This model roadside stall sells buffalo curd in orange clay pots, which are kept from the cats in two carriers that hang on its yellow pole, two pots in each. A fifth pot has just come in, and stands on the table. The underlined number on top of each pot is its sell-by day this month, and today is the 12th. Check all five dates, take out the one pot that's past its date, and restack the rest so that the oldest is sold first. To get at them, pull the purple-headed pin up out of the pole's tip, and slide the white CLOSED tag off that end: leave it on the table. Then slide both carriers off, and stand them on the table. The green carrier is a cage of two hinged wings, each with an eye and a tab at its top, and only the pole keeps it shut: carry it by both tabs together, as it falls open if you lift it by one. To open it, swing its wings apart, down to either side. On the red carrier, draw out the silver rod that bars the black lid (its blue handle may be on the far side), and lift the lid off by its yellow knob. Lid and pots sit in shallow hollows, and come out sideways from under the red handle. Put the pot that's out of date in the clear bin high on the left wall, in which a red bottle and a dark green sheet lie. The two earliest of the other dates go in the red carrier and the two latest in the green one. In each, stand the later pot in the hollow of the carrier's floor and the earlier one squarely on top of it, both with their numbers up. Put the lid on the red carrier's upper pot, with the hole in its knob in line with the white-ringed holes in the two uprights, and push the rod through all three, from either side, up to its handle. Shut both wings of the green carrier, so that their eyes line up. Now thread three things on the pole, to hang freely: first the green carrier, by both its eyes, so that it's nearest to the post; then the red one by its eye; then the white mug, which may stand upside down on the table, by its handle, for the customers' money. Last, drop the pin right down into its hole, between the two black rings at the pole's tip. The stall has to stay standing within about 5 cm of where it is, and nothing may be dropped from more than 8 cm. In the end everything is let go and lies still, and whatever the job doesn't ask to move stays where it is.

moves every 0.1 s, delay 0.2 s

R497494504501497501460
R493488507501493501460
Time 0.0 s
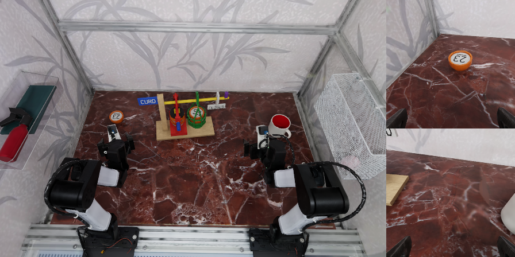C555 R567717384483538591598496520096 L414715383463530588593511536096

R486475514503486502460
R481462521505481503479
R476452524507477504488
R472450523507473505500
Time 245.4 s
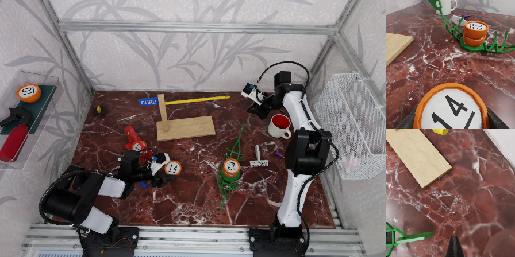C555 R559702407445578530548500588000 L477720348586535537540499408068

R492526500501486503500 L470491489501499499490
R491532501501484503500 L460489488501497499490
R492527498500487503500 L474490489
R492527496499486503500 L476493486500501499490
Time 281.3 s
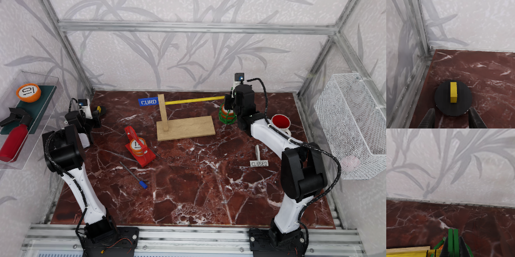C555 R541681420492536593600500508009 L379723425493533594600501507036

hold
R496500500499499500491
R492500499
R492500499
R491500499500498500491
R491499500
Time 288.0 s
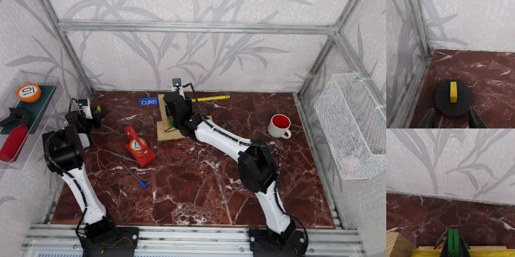C555 R483681412486535593599501514009 L379723425493533594600501507036

R503505500
R503505500499501498527 L500505510
R503505500499501498527 L500510519
R502507499498500498521 L499515528
R502516496494498495500 L500523531
R501520495493498494500 L500530523497499498500
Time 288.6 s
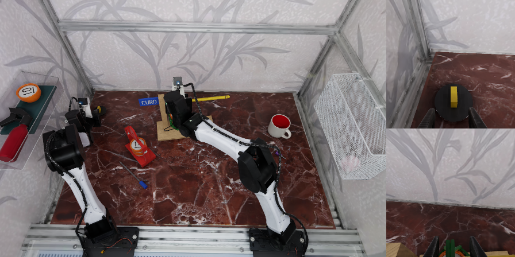C555 R483677413488529595599504511034 L379722429494531595600502506036

R501520494492497494500 L499532515497499498500
R502516488493497494500 L498524508497498498500
R503510483494498495500 L497516505
R504501476495498496500 L498509504
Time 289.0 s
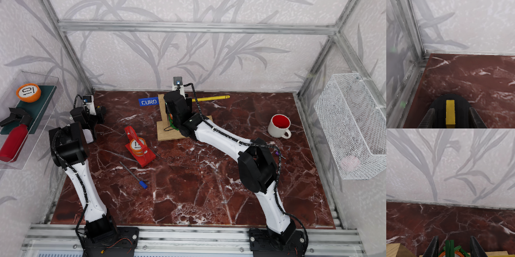C555 R483679412488531594599503512035 L380729434495533594600501505036

R503491472497499498500 L498507504
R503486472 L499507504
R504488478 L499507504
R505495483 L499508503
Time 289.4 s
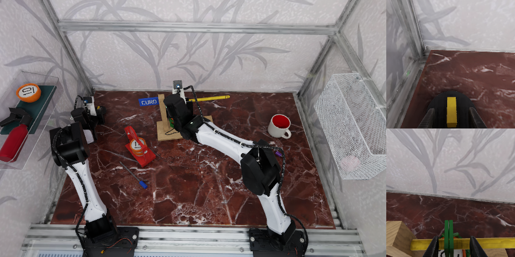C555 R483678406487534593599502514035 L379729435494533594600501506036

R506500486498501497500 L500507501
R506503486497501496500 L500505500
R505501485498501497500
R505498485498501497500
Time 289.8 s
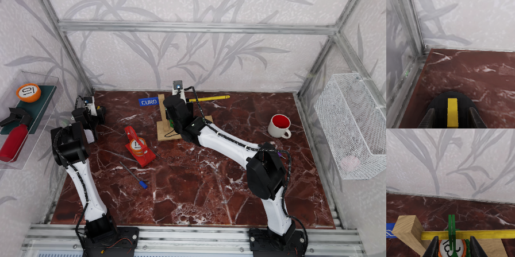C555 R484675403487534593599502514035 L379731435493533594600500507036

R505498486498501497500
R505498487
R505501490498501497500
R505503492498501497500
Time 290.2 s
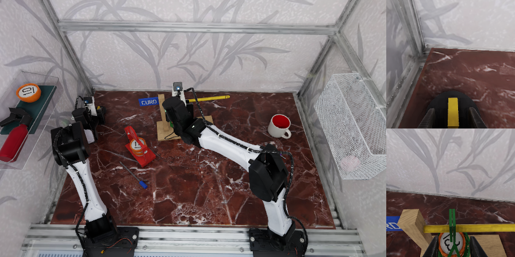C555 R484674400487534593599502514035 L379731435493533594600500507036

R504504494498500497500
R504504494499500497500
R504503494
R503502495
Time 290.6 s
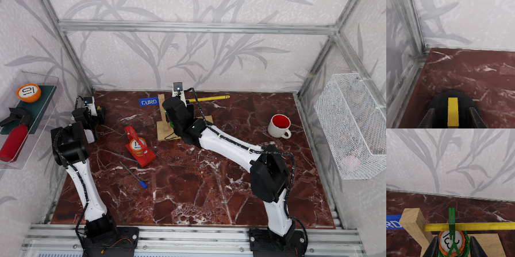C555 R484674399487535593599501513035 L379731435493534594600500507036

R501499497
hold
hold
hold
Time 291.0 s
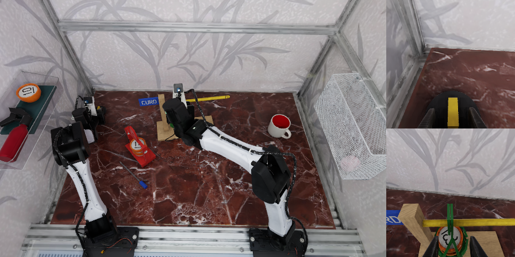C555 R485674398487535593599500513035 L379731435493534594600500507036

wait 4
L500500500500501500464
L500500500501501500464
L500500500500500500486
L500500500501500500491
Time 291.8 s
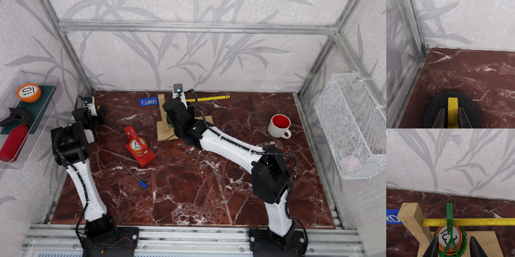C555 R485674398488536593599500513035 L379731435493534594600500507009

L500500500501500500491
L500500500501500500491
L501489499
L501479498
L509468485500503500491
L517458472500506500491
L524455463501509501491
L524454463504510502491
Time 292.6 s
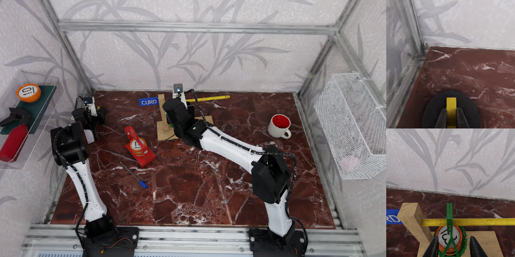C555 R485674398488536593599500513035 L382730431496537593600498505010

L523462464504510503491
L516473473504508503491
L514474472504507503491
L514471470505508503491
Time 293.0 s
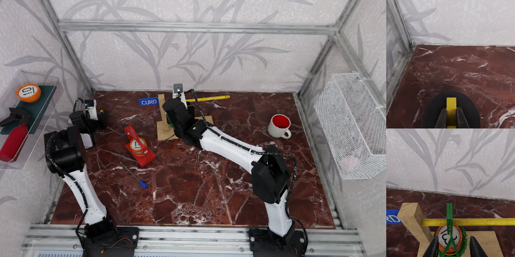C555 R485674398488536593599500513035 L390723420505538593600497496010

L517467463505509504491
L512466473507507504491
L514468473506507504491
L516473469505508503491
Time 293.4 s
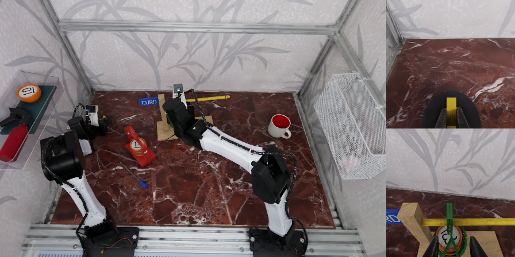C555 R485674398488536593599500513035 L395719410512537592599497489010

L520474462504509503491
L514476471504507503491
L515476471504508503491
L518480467503508502491
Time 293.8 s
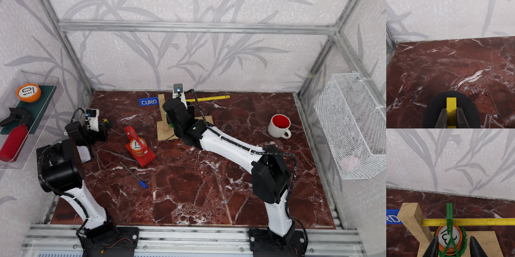C555 R485674398488536593599500513035 L401714401518535592598498482010

L522483458501509502491
L517484467501507502491
L517483468502508502491
L519486465501508502491
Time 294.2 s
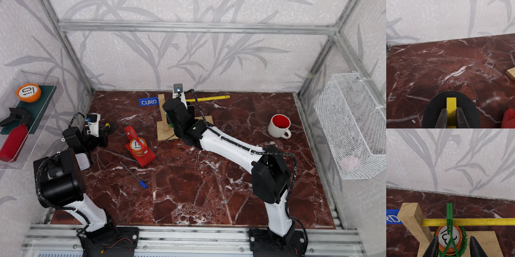C555 R485674398488536593599500513035 L406709391524534591597499475010

L523488457500509501491
L519489467500508501491
L520490468500511501491
L523495466499513500491
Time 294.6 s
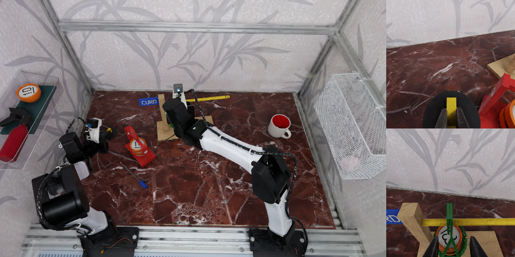C555 R485674398488536593599500513035 L411705382530533589595500468010

L526497461498514500491
L522498469499512500491
L522502475499516500491
L522507479498519500491
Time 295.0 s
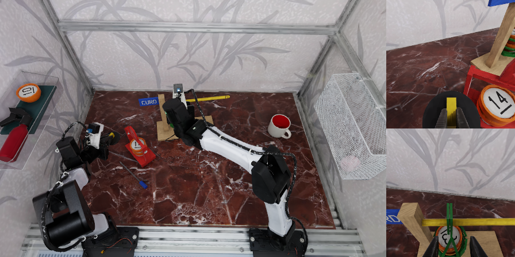C555 R485674398488536593599500513035 L417702374539533586591501458010

L519506482498517500491
L518503485500517500491
L516499488501517500491
L515499489501516500491
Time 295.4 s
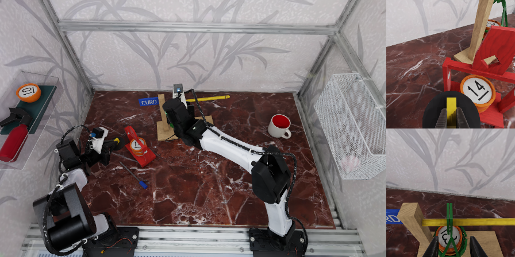C555 R485674398488536593599500513035 L422705370552535578583500445010

L513499489501515499491
L513499488502514499491
L513499488501513499491
L513498488501513499491
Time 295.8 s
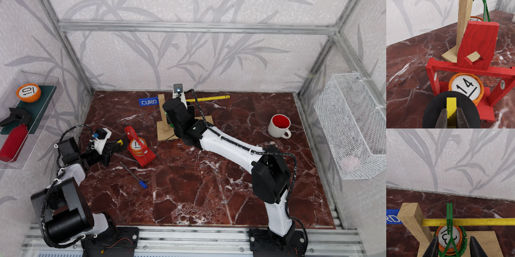C555 R485674398488536593599500513035 L425706369562536570575500434010

L511496489501511498491
L509496490501508498491
L508496491501505497491
L507495492501503497491
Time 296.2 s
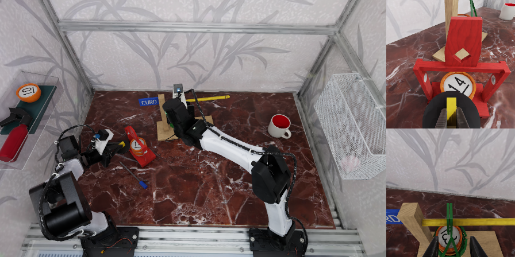C555 R485674398488536593599500513035 L427706367568537564568501427010

L506495493501503497491
L505495493501503497491
L504496494501502498490
L503496496
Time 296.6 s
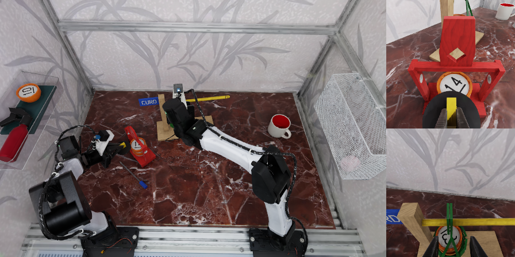C555 R485674398488536593599500513035 L428706366569536563567500426010

L501497498
L500498498
hold
L500502499
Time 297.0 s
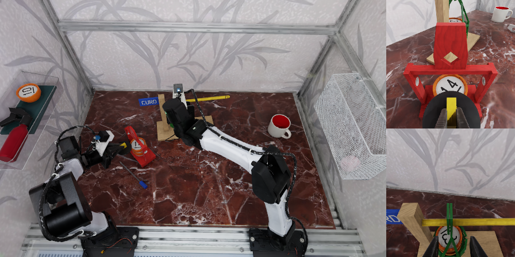C555 R485674398488536593599500513035 L429705366571534562566501425010

L500502499
hold
hold
hold
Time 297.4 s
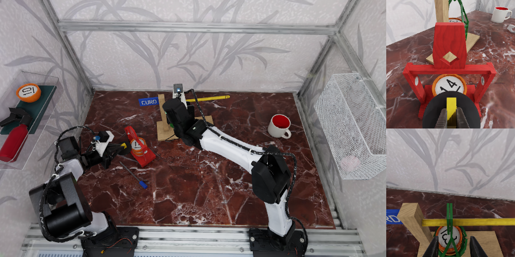C555 R485674398488536593599500513035 L429705365571534562566500425010

L506505507
L513509514500499499490
L517512519
L516513523
L509511524501497501491
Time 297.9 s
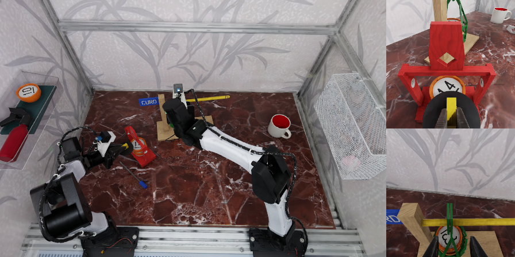C555 R485674398488536593599500513035 L433707366572533561565499424010

L506509522502496502491
L505506519502496502490
L505505517501496502490
L502503514501497501490
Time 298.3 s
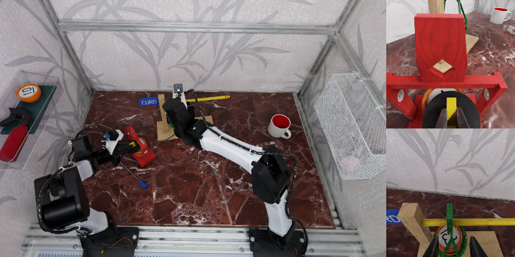C555 R485674398488536593599500513035 L437710370572532561565499424010

L502504513500497501490
L503504513500497501490
L505504512
L503507511
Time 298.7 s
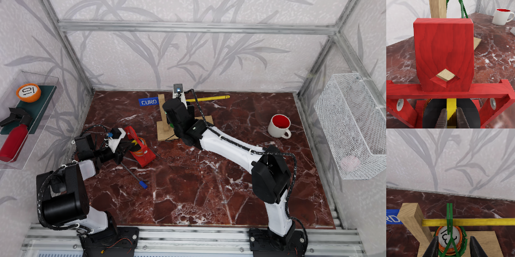C555 R485674398488536593599500513035 L438710373572532562565499424010

L501510510500497502490
L500511509500497502490
L500509508
L500505507
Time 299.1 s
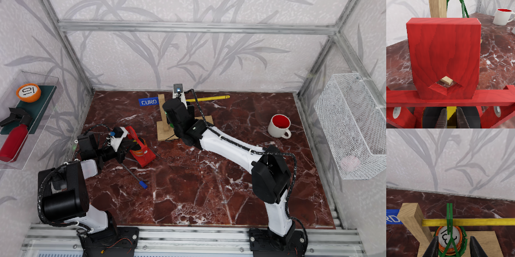C555 R485674398488536593599500513035 L439711374572532562566499425010

L500505506
L500505505
L500505505
L500505505
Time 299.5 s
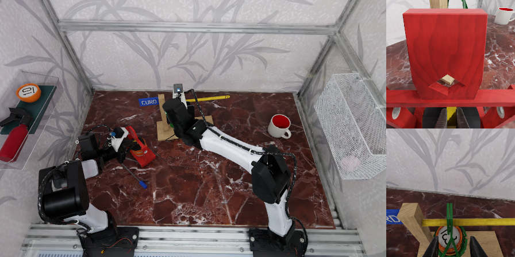C555 R485674398488536593599500513035 L440712375571532563566501425010

L499503503
L499502502
hold
hold
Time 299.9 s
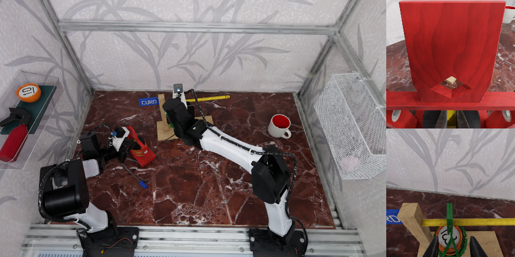C555 R485674398488536593599500513035 L440712376570532564567501426010

hold
hold
R496506493499498500505 L500501500499500500526
R492512485498496500505 L500501500499500500526
R487519475498493499500 L500501500499500500520
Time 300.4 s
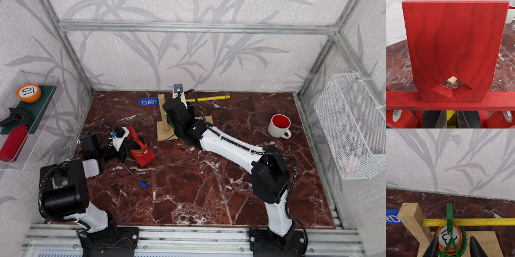C555 R485674398488536593599500513037 L439713376570532564567501426015

R482519467498490500500
R482512469499490502500 L501498499
R481509470499489502500 L501498499
R481510471499489503500 L501498500
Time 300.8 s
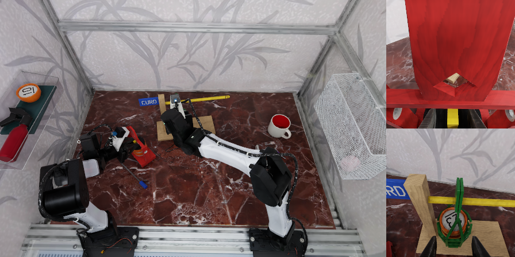C555 R482685389483541590598496521039 L439713376569533564568500426035

R480514468499489502500 L501497500
R479517465498488501500 L496493496
R478518465498487501500 L491489492
R479517465498487501500 L488485489
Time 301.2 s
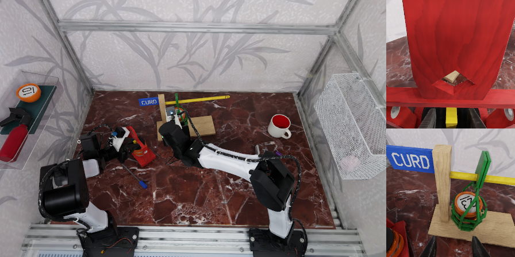C555 R477691380474543586595496531039 L439714375570534563568499426035

R479516466499488502500 L484483486503501500500
R479515466499488502500 L483485484502502500500
R479515466499488502500 L483488481
R479516465498487501500 L483490480501503499500
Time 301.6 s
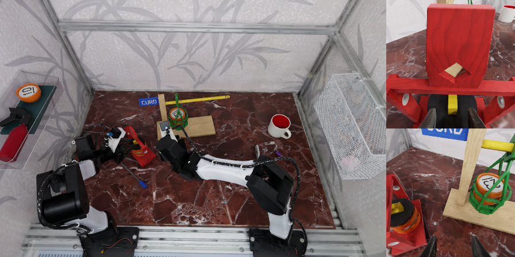C555 R471700369464546581591497542039 L435710372568534564569500427035

R479518465498487501500 L484492479502503499500
R479519465498487501500 L485492479502503499500
R478522465498487500500 L489500489503504498500
R478525465497488499500 L492506499503504498500
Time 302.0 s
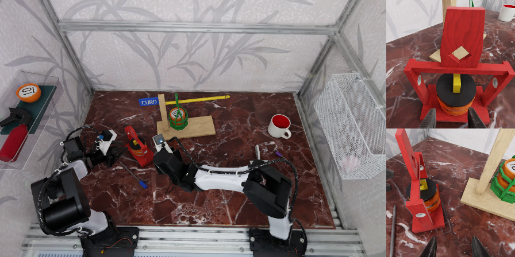C555 R465706358455548575585498552039 L428709368568535565569499428035

R478529465497488499500 L494513507503504497500
R480536465497488497500 L491521514504502496491
R482542466496488496500 L488520518506501497491
R484540470496489495500 L487517520508501498495
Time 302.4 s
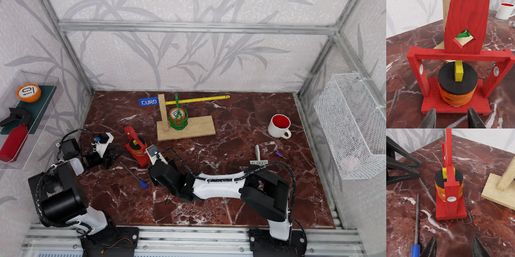C555 R459710347445548569578500562039 L426715368571534562567496426031

R487533475497491496500 L487510519508500499500
R489527480498493497500 L488506517508500499500
R491525483498494497500 L490504514507500498500
R493524486498495497500 L491504511506500498500
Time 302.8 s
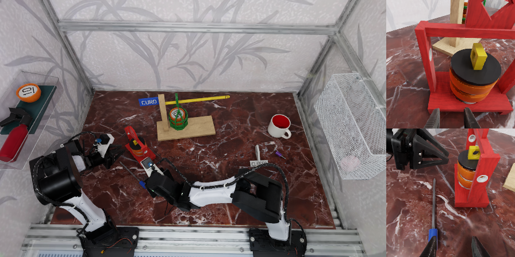C555 R455717340441551562573501569039 L423722374571532563567498425026

R495524488498495496500 L493503509505500497500
R496523489499496496500 L493502507504500497500
R496523489499496496500 L493501507503500497500
R496524488499496496500 L494502506503500498500
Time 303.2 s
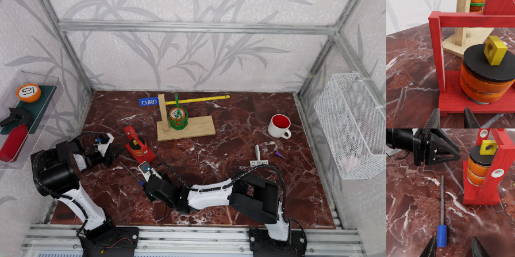C555 R453718337439551560571502571039 L422725377571529564567500425026

R496524488498496496500 L494503505502500497500
R497523491499496496500 L495502503502501497500
R499521493499497496500 L496500501501501497500
R499519495499497496500 L497498500
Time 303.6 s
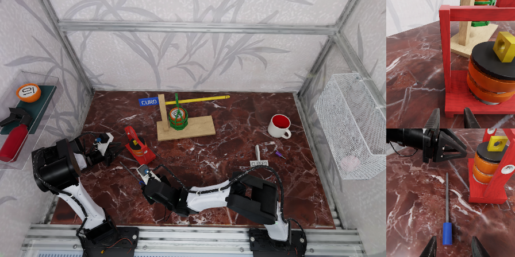C555 R452720335437551559569502572039 L421726379572528564566501425026

R500519495499498496500 L498498498
R500518495499498496500 L498500497
R500518495499498496500 L498500497
R500517496499498496500 L499500498
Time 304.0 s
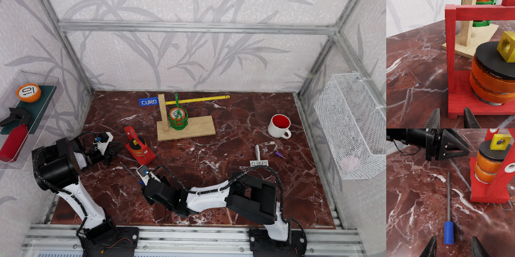C555 R452721335437551558569502573039 L421726380572527564566501425026

R500511497499499497500
R500504498
hold
hold
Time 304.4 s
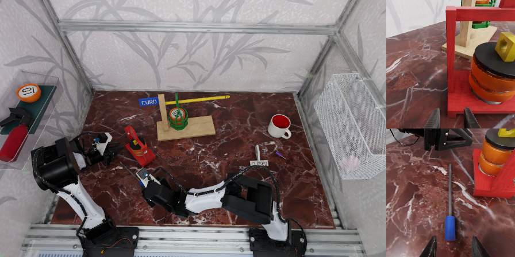C555 R452725334438554557568500574039 L420726379573526564566500425026

hold
hold
R496505502500500500500 L504500505
R490510503 L509500510500499500500
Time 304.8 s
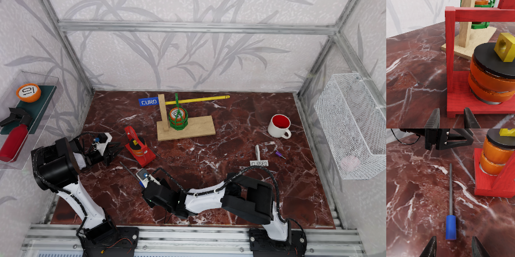C555 R452725333438554556567500574039 L420726379573526564566500425026

R484515507500499501500 L515499516
R480513511 L518500518
R483505511501499503500 L514501514
R486498509501499504500 L510502513499497501500
